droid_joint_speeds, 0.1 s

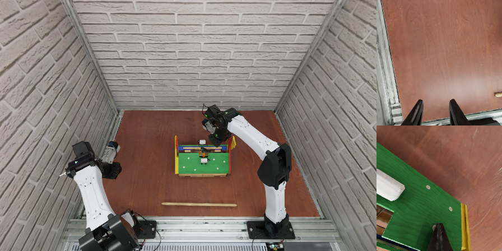R joints 33 118 114 -77 7 -7, 373 -89 161, 18 -2 -98, 63 -77 12, 0. L joints 35 62 59 -68 18 43, 210 388 186, 41 -8 -91, -18 -98 0, 31. Camera -118 65 903, 63 0 -78, 0 -100 0

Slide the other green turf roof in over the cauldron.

[0.07, -0.18, -0.34, 0.13, 0.00, 0.07, 1.00, 0.00, 0.00, 0.00, 0.00, 0.00, 0.00, 0.66]
